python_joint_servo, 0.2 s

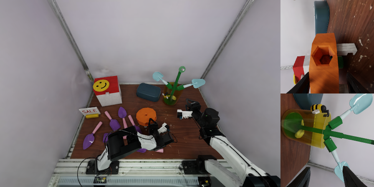R joints 1 57 25 21 -11 -100, 353 -267 209, 95 20 -22, 19 18 97, 54. L joints -71 119 62 -3 -74 27, 274 -15 62, 95 18 -26, -24 -11 -96, 66. Camera -49 63 800, 64 1 -77, 0 -100 -1
right.servo_j([0.021, 1.000, 0.439, 0.361, -0.195, -1.749])
right.gripper.move(0.054)
left.servo_j([-1.243, 2.085, 1.082, -0.055, -1.291, 0.464])
left.gripper.move(0.066)

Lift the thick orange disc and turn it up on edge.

left.servo_j([-1.225, 2.051, 1.060, 0.012, -1.246, 0.511])
